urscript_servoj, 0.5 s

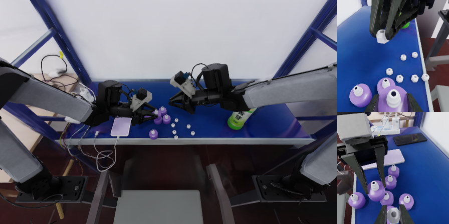R joints 44 101 54 18 -29 -14, 283 -9 134, 21 88 -43, 97 -24 -1, 16. L joints -37 104 38 38 43 19, 261 61 85, 11 -93 -35, -99 -12 2, 32. Camera -83 4 550, 60 0 -80, 0 -100 -1
servoj([0.7744, 1.7689, 0.9398, 0.3184, -0.5026, -0.2498]) # right
rq_move(211) # right
servoj([-0.6437, 1.8231, 0.6643, 0.6571, 0.7450, 0.3309]) # left
rq_move(166) # left

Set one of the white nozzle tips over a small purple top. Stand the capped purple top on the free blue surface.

servoj([0.7844, 1.8168, 1.0324, 0.2795, -0.5815, -0.2991]) # right
rq_move(228) # right
servoj([-0.6582, 1.8540, 0.7394, 0.6507, 0.7209, 0.3104]) # left
rq_move(181) # left
